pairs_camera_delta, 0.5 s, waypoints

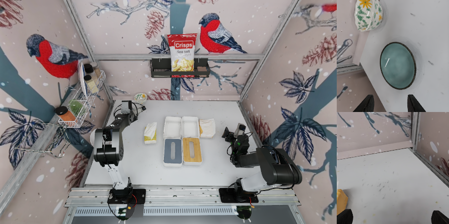R 433 123 908, 24 -58 78, 96 25 -11, 91. L -266 12 987, -13 -10 99, 44 88 15, 40. Camera 873, 0 -66 -75

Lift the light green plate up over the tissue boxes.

L: position x=-11 y=+28 z=+52 rotation rx=-13.8 ry=-3.4 rz=+11.9 grip=-1
